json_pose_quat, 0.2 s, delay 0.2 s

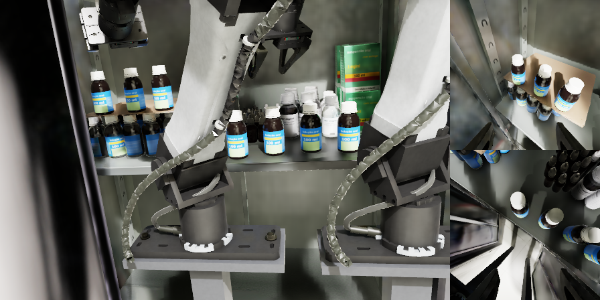R 265 47 196, 41 31 -86, 60 -80 0, 64. L 256 343 269, 76 54 -36, 58 -82 1, 64. Camera -406 1 248, 94 20 -29, 18 -98 -10
{"right": {"position": [0.265, 0.047, 0.196], "rotation": [0.085, -0.916, -0.302, -0.250], "gripper": 0.064}, "left": {"position": [0.256, 0.343, 0.269], "rotation": [0.168, -0.784, -0.252, -0.541], "gripper": 0.064}}

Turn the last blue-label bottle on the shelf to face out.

{"right": {"position": [0.266, 0.044, 0.201], "rotation": [0.079, -0.920, -0.292, -0.250], "gripper": 0.065}, "left": {"rotation": [0.167, -0.785, -0.252, -0.541], "gripper": 0.065}}
